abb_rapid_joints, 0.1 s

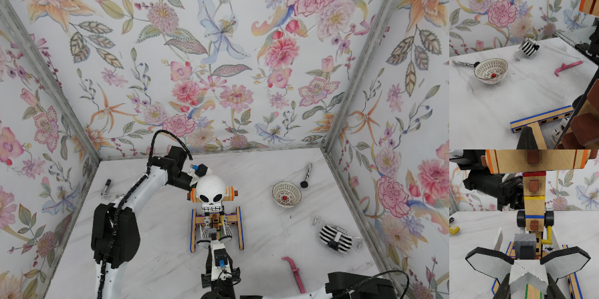R joints 82 89 37 31 73 24, 208 -2 180, 99 13 -10, 12 -99 -7, 29. L joints -20 134 120 -61 72 78, 404 -11 179, -25 -92 -30, -96 28 -5, 0. Camera -60 -28 866, 70 -3 -72, -6 -100 -2
T_ROB_R: MoveAbsJ [81.7,88.5,37.4,31.0,73.3,23.7], vmax, fine, tool0;
T_ROB_R: g_MoveTo 28.7;
T_ROB_L: MoveAbsJ [-19.8,134.5,119.9,-61.4,72.3,77.8], vmax, fine, tool0;
T_ROB_L: g_MoveTo 0.0;

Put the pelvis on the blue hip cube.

T_ROB_R: MoveAbsJ [81.8,90.6,37.7,32.5,75.7,22.1], vmax, fine, tool0;
T_ROB_R: g_MoveTo 0.3;
T_ROB_L: MoveAbsJ [-19.5,135.7,120.7,-63.2,73.9,77.4], vmax, fine, tool0;
